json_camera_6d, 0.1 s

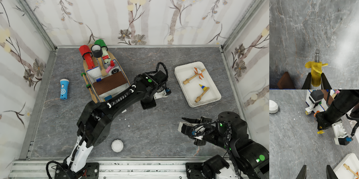R 198 136 645, -62 -17 76, 24 -97 -2, 32. L 61 67 843, 7 37 92, 24 89 -38, 17. Camera 858, 0 -45 -89
{"right": {"position": [0.198, 0.136, 0.645], "rotation": [-0.745, -0.174, -0.644, 0.244, -0.970, -0.020], "gripper": 0.032}, "left": {"position": [0.061, 0.067, 0.843], "rotation": [0.967, -0.253, 0.028, 0.245, 0.892, -0.380], "gripper": 0.017}}

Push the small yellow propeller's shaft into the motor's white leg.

{"right": {"position": [0.198, 0.136, 0.645], "rotation": [-0.746, -0.174, -0.643, 0.244, -0.970, -0.021], "gripper": 0.033}, "left": {"position": [0.035, 0.073, 0.800], "rotation": [0.924, -0.381, 0.009, 0.358, 0.860, -0.364], "gripper": 0.000}}
